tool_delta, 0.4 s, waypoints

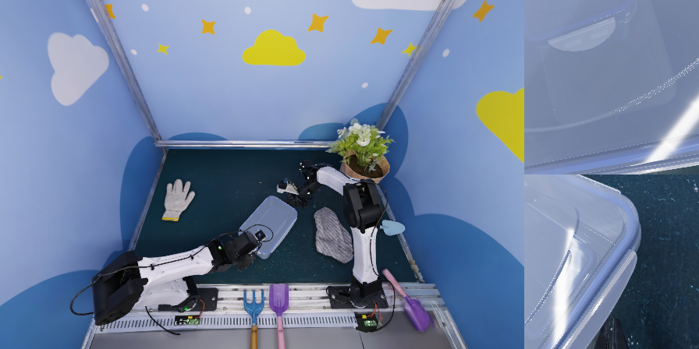R 134 836 500, -63 75 -20, -1 26 97, 0. L -35 843 293, 29 86 41, 61 17 -78, 0. Camera 885, 2 78 63, 100 -3 0

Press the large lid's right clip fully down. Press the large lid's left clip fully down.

R503515475494494501500 L468504463496484501500
